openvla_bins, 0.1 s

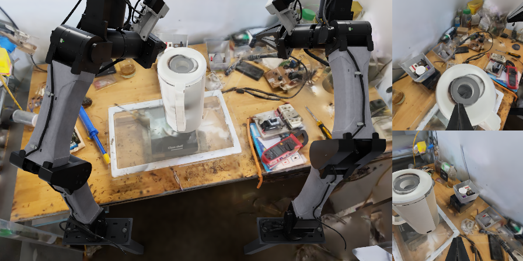R 175 -255 709, -78 -21 60, 48 -80 35, 0. L -86 -211 655, 56 -23 80, 73 60 -34, 0. Camera 903, 1 -49 -87

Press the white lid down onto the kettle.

117 132 128 126 125 122 0 126 126 132 132 133 138 0
